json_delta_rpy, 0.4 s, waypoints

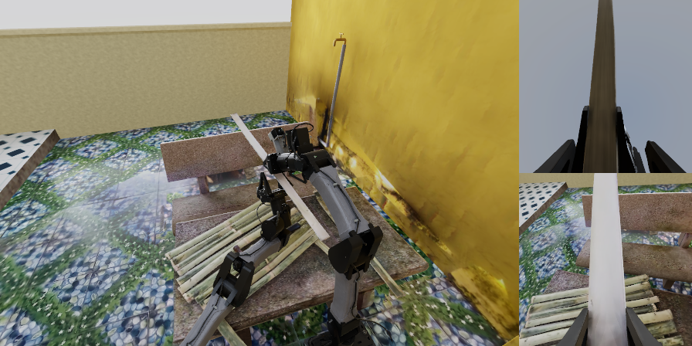R 466 -168 415, 82 28 -49, 25 -96 -13, 33. L 435 -164 388, 60 6 80, -27 95 13, 69. Camera -226 77 901, 78 -23 -59, -29 -96 0

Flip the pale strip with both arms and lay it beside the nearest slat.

{"right": {"position": {"x": 0.0, "y": -0.1, "z": 20.6}, "rotation": {"roll": 0.6, "pitch": -4.6, "yaw": -0.4}, "grip": 0.00}, "left": {"position": {"x": -2.8, "y": -2.7, "z": -8.4}, "rotation": {"roll": -0.2, "pitch": -0.9, "yaw": -1.1}}}
